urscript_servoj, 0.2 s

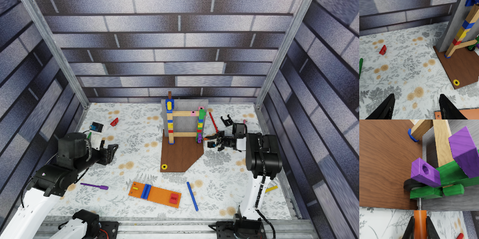R joints -6 116 58 7 -56 -100, 434 -208 38, 43 79 -44, 70 3 72, 16. L joints -17 46 55 -43 1 1, 258 226 262, 79 -25 -57, -30 -95 0, 60. Camera -122 -53 875, 64 0 -77, 0 -100 0
servoj([-0.0985, 2.0283, 1.0133, 0.1224, -0.9701, -1.7411]) # right
rq_move(213) # right
servoj([-0.2891, 0.7963, 0.9537, -0.7534, 0.0099, 0.0125]) # left
rq_move(92) # left

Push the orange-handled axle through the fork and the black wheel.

servoj([-0.0841, 2.0172, 0.9865, 0.1606, -0.9547, -1.7017]) # right
rq_move(255) # right
rq_move(89) # left
